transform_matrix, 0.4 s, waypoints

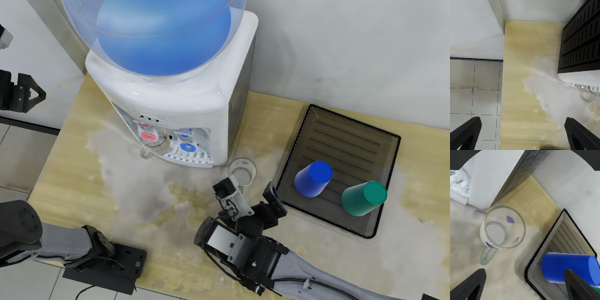R 214 -20 122, 83 1 -56, 40 -71 58, 91. L 272 485 296, 44 -1 -90, 3 -100 2, 92. Camera 58 14 806, 34 8 -94, 22 -97 0
right matrix: 0.386 0.400 0.832 0.214 0.705 -0.709 0.014 -0.020 0.596 0.580 -0.555 0.122; gripper: 0.091
left matrix: 0.896 0.028 0.442 0.272 0.035 -0.999 -0.008 0.485 0.442 0.023 -0.897 0.296; gripper: 0.092

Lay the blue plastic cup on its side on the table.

right matrix: 0.271 0.709 0.651 0.225 0.949 -0.312 -0.054 -0.053 0.165 0.632 -0.757 0.150; gripper: 0.092
left matrix: 0.896 0.027 0.442 0.272 0.035 -0.999 -0.009 0.485 0.442 0.023 -0.897 0.296
